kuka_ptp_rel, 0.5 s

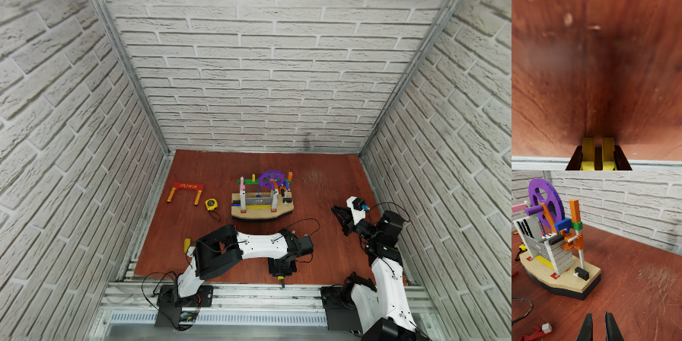R joints -23 44 24 -6 -60 -23, 265 -258 209, 75 62 -23, 64 -77 0, 11. L joints -72 118 81 -55 11 -77, 76 -54 18, -21 -2 -98, 7 -100 1, 24. Camera -107 56 915, 62 -1 -79, 1 -100 2

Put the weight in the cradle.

R: PTP_REL {A1 17.72, A2 -26.03, A3 -0.46, A4 -36.87, A5 36.99, A6 19.86}
R: GRIP(30.8)
L: PTP_REL {A1 1.98, A2 -1.39, A3 4.94, A4 -9.72, A5 4.52, A6 7.43}
L: GRIP(0.0)
